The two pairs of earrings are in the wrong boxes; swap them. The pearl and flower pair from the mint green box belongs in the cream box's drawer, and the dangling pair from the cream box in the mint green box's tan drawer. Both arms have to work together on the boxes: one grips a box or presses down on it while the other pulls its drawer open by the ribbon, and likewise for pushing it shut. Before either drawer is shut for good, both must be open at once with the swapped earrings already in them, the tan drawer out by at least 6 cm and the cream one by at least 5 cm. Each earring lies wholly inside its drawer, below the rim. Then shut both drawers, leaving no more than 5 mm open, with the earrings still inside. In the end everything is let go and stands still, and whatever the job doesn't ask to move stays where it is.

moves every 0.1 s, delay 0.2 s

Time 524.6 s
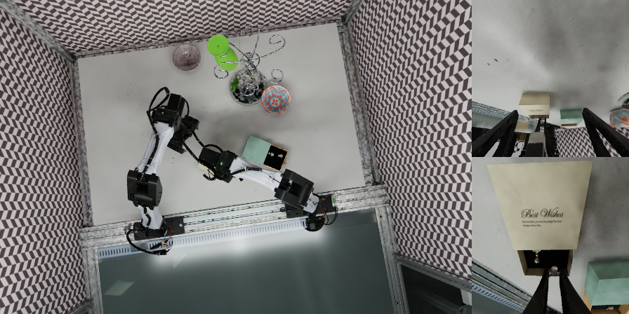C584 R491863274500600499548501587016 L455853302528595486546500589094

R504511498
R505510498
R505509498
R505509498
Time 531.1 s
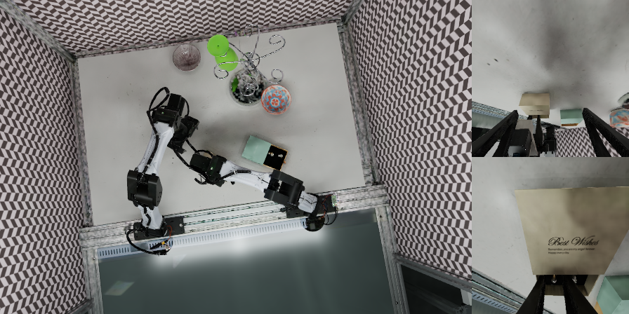C584 R483868271501600498548501587024 L455853302528595486546500589094

R501502500500500500495
R501503500500500500495
R501502500500500500492
R501502500500500500492
R501501500500500500492
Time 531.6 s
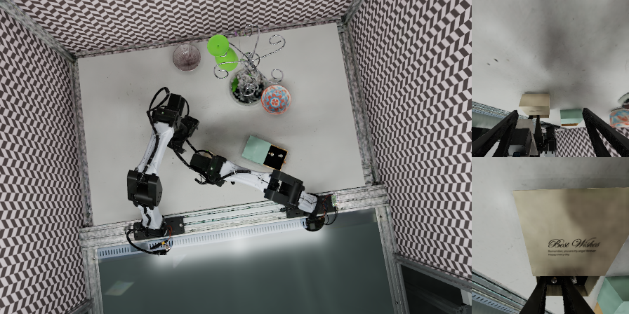C584 R483868271501600499548501587019 L455853302528595486546500589094

R501501499500500500494
R502501499
hold
hold
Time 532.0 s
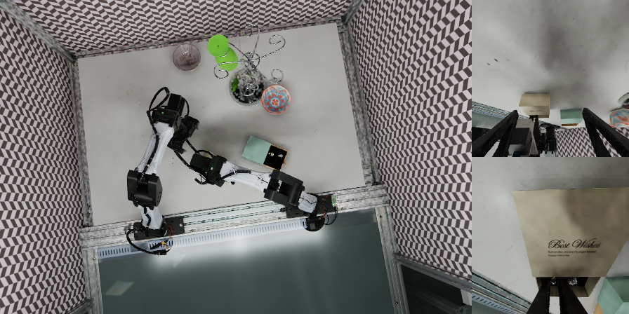C584 R483868271501600499548501587011 L455853302528595486546500589094

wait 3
R501498499500500499495
R501496499499500499506
R500489500
R499482500
R498473500
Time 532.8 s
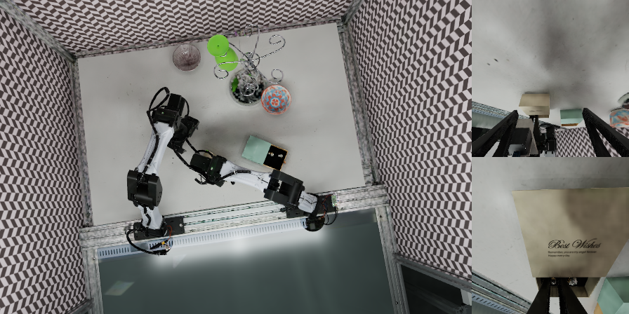C584 R483868271501600499548501587010 L455853302528595486546500589094

R498466500
R499465500
R501467500
R515470502500499501500
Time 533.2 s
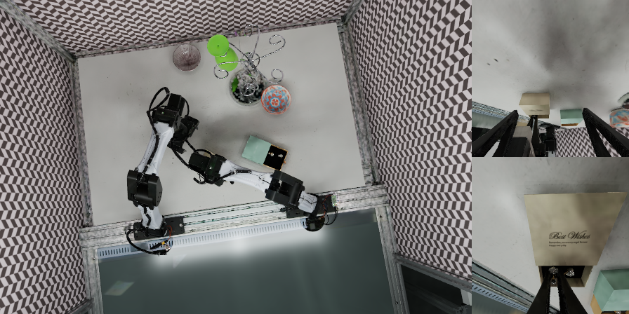C584 R483864271502600498548501587010 L455853302528595486546500589094

R525469504
R536469507501498503500
R543471509501497503500
R545475511501496503500
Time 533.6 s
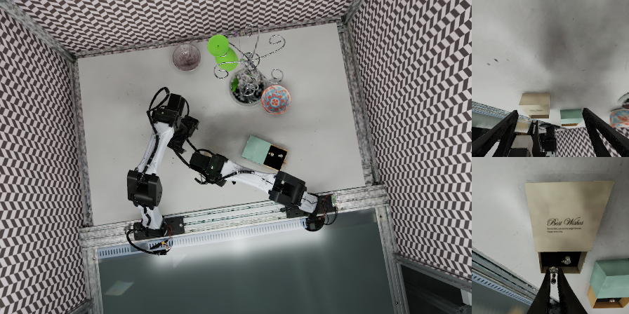C584 R486860270504600497548500588010 L455853302528595486546500589094

R532481507501495503500
R530484507501494503500
R533487508501494504500
R540488509501494504500
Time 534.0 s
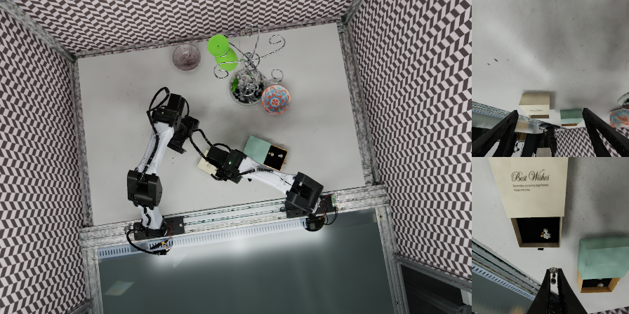C584 R501856274504600497548501587010 L455853302528595486546500589094

R530486508502495505500
R527488509502495505500
R530492509502494505500
R538496509502494504500
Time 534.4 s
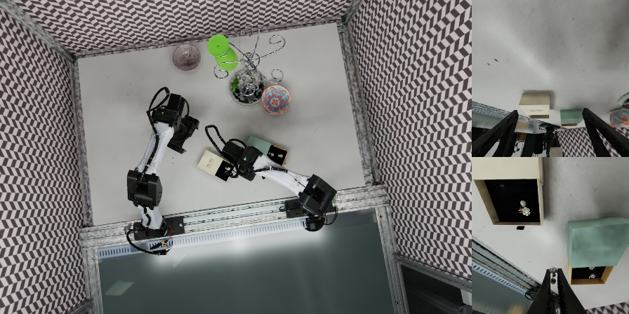C584 R513855276504600496547501588010 L455853302528595486546500589094

R530493508502494504500
R524493508503493505500
R521495508503493504500
R523498506502494504500
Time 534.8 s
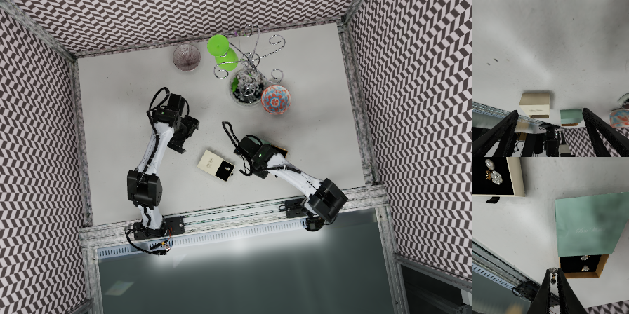C584 R524856277504600496546502589010 L455853302528595486546500589094

R520496507502495504500
R515495506502495504500
R509494506503495504500
R508494505503496503500
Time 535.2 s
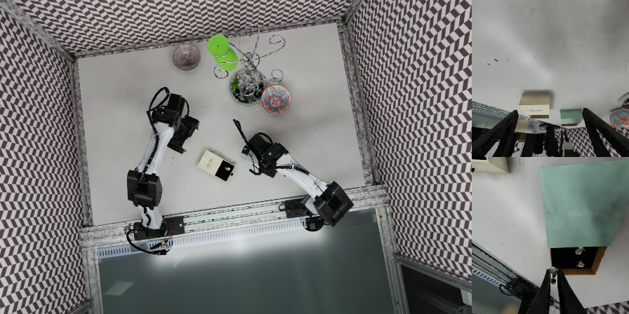C584 R531858279504600496543502590010 L455853302528595486546500589094

R507494504503496503500
R507494504503497503500
R507494504503497503500
R507494504503497503500
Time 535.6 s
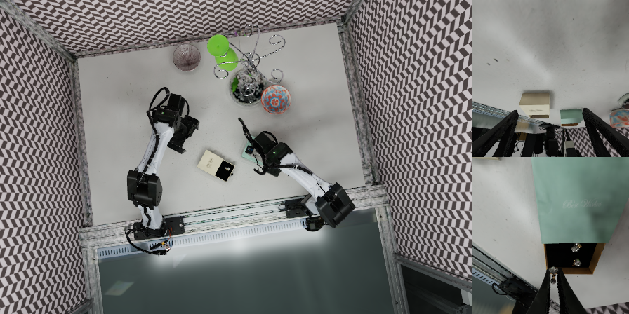C584 R535859280503600496541502591010 L455853302528595486546500589094

R506493504503497503500
R504492504502497503500
R501492503502498503500
R500492503502498503500
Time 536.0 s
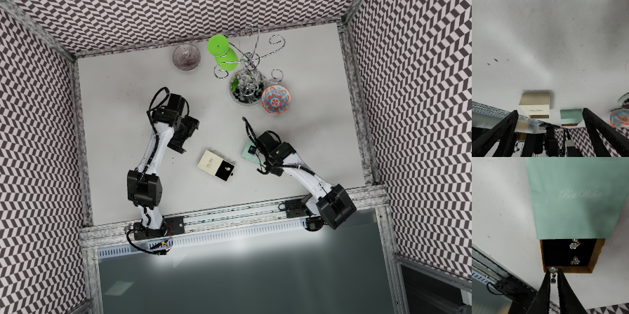C584 R538860280503600496540502591010 L455853302528595486546500589094

R499492502503498503500
R499492502503498503500
R500492502502498503500
R500492502502499502500
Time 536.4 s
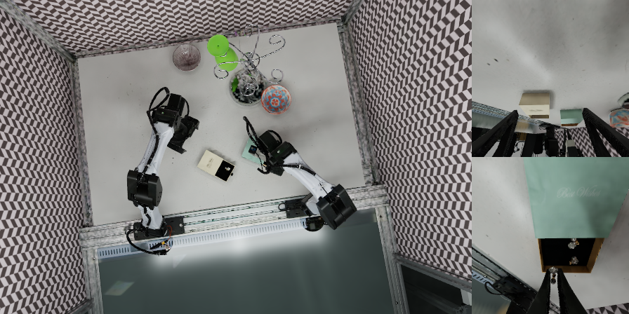C584 R538860281503600497540502592010 L455853302528595486546500589094

R500495501
R499497499
R499498500
R499498500
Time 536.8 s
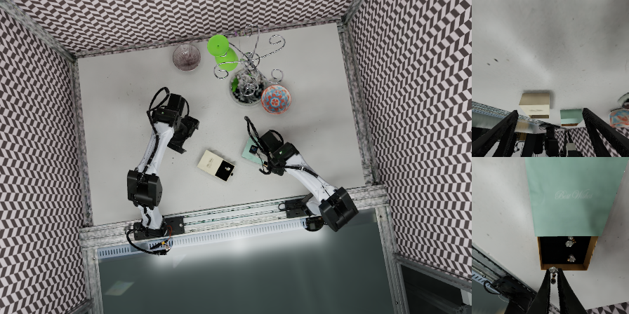C584 R538859281501600499539501592010 L455853302528595486546500589094

R499498501
R498498501
R498498501
R498498501
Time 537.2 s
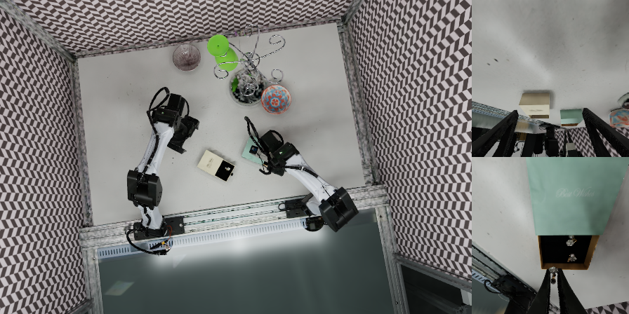C584 R538858281501600498539501592010 L455853302528595486546500589094

R499499501
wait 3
R500502500
R500504500
R501509499
R501514498
R502517498
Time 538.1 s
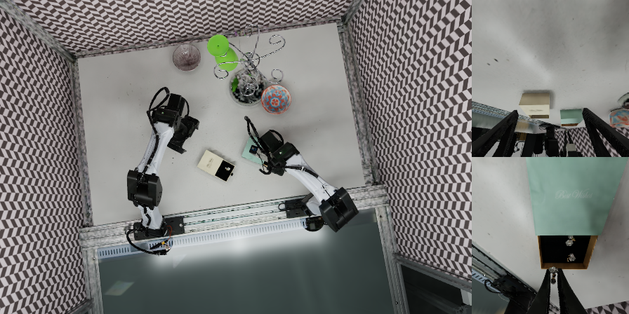C584 R538858281501600498539501592010 L455853302528595486546500589094

R503519497
R502518498
R501518498
R501518498
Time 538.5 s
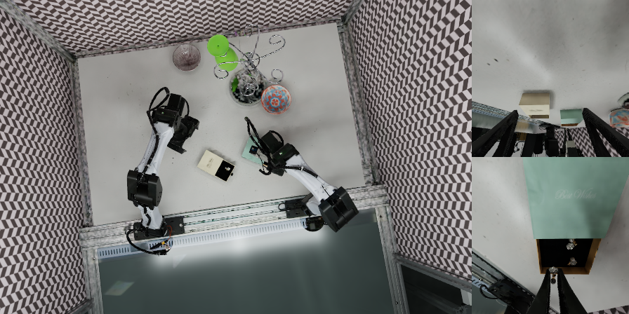C584 R538860281500600499539500592010 L455853302528595486546500589094

R501518498
R502517497
R503515497
R503513496
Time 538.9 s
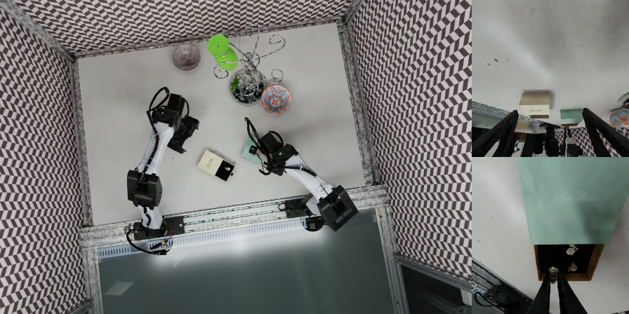C584 R538863282499600501539500592010 L455853302528595486546500589094

R503512496
R504511495497500498500
R504511494497500498500
R504511494497500498514
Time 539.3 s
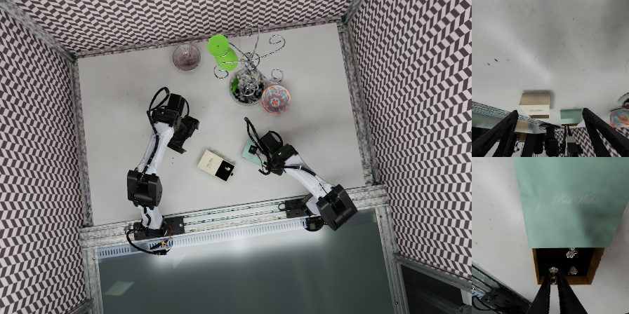C584 R537864282499600501539499592010 L455853302528595486546500589094

R504509495497500498507
R502505498
hold
hold
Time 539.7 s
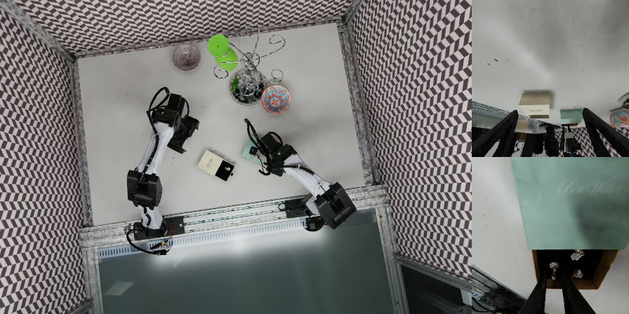C584 R538866281501600499539501592020 L455853302528595486546500589094

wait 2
R500498500
R499496500
R498492501
R498487502
R497482503
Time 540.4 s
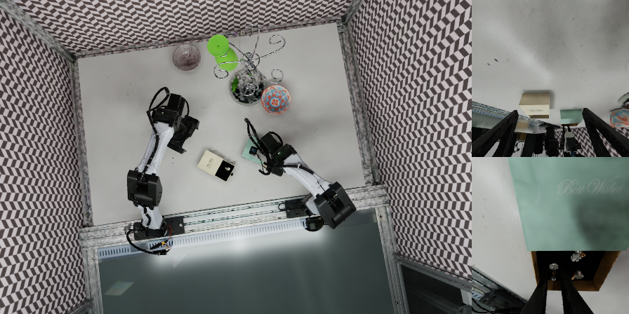C584 R538867281501600498539501592018 L455853302528595486546500589094

R496478505
R496479507501500501510
R496480508501500501510
R495483512501500501507
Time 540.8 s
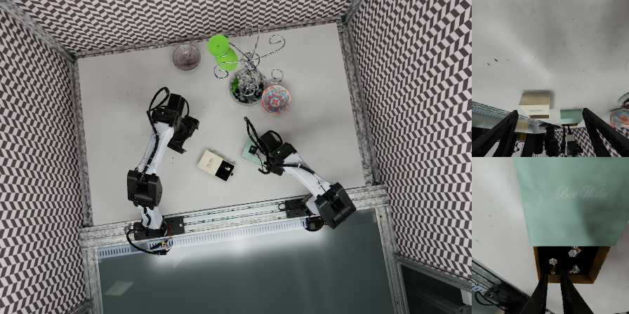C584 R538864281501600498539502592018 L455853302528595486546500589094

R494487514
R494490514
R495492511
R495492510
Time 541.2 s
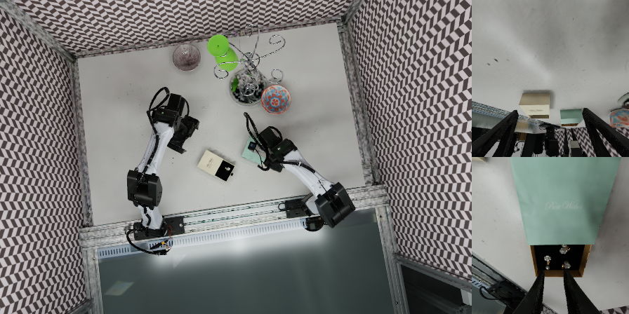C584 R537860285500600498540501592028 L455853302528595486546500589094

R495492510
R495493511
R495493511
R496494509
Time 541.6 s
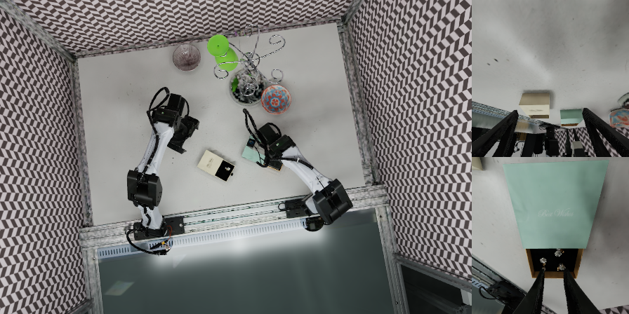C584 R536860287501600498539502592028 L455853302528595486546500589094

R496494506
R497494504
R497494503
R497494503
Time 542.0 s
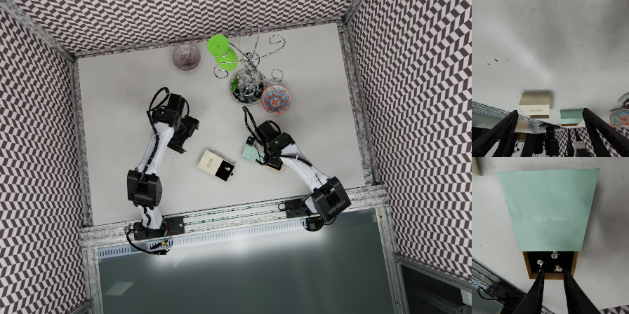C584 R535859289501600498539502592028 L455853302528595486546500589094

R497494503
R497495503
R498497501
R500499500
hold
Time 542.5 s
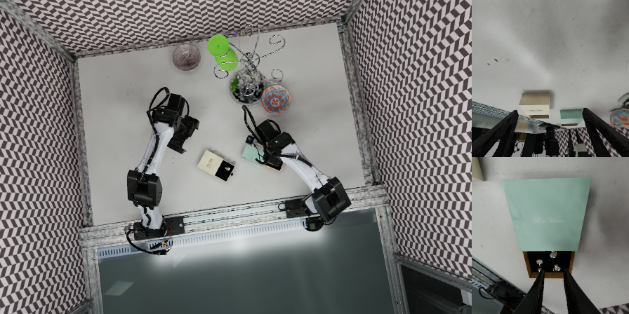C584 R534858290500600499539501592028 L455853302528595486546500589094

hold
hold
hold
R500503500
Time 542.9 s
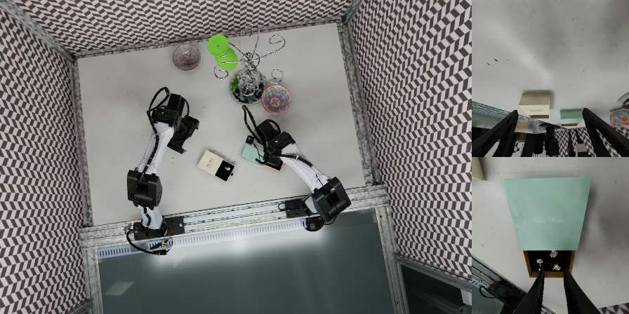C584 R535858290500600498539501592028 L455853302528595486546500589094

R501507499
R501513498
R502518497
R503520496
R502518498
R501516500
R501515500
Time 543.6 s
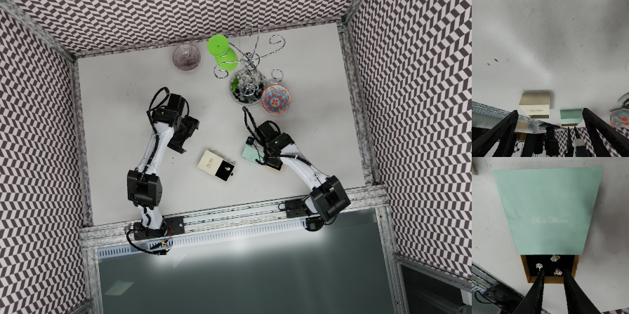C584 R535862289501600498539501592028 L455853302528595486546500589094

R501512498
R501511498
R501512499
R501512499
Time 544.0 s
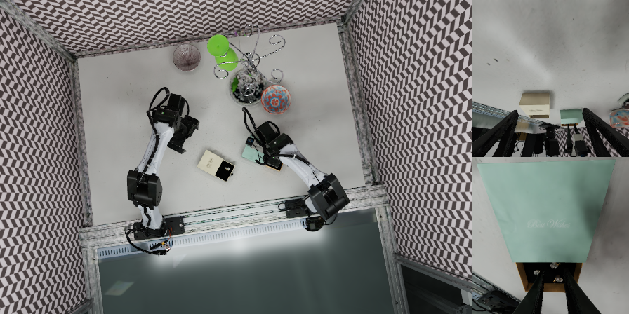C584 R535864290500600499539501592028 L455853302528595486546500589094

R502511498
R502508497
R502507497
R502506497
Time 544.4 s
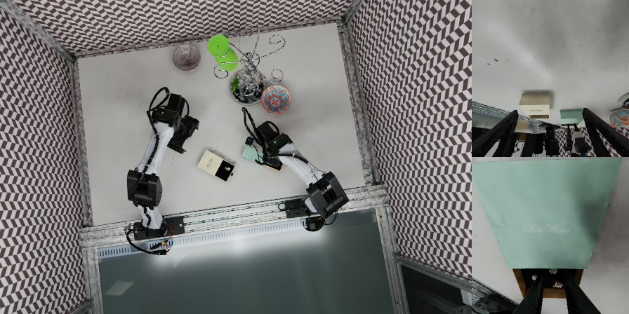C584 R534866290500600499539501592028 L455853302528595486546500589094

R503506497
R502505497
R502503498
R501502498
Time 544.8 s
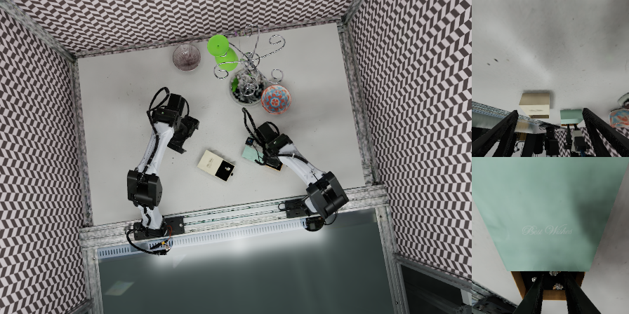C584 R535867290500600499539501592028 L455853302528595486546500589094

R501502498
R502501498
R502501498
R501501498
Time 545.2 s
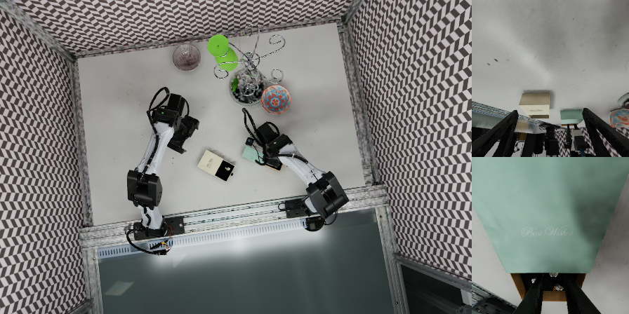C584 R535868290500600499539501592028 L455853302528595486546500589094

R501500498
R501500498
R502500498
R501500498
R501500498
R501500498
R502500498
R502500498
R501500498
R501500498
R501500498
R502500499
R501500498
R501500499
R501500499499500499495
R501501499499500499495
R501501499500500499492
R500501500500500500492
R500501501500500500492
R500501501500500500492
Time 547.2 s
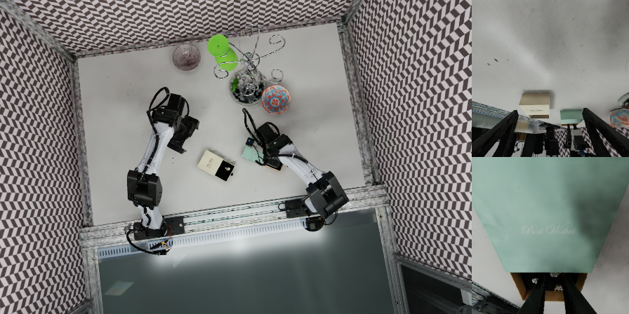C584 R535868289500600499539501592021 L455853302528595486546500589094

R499501501500500500493
R499501502501500500494
R499501502501500500495
R499501502501500500495
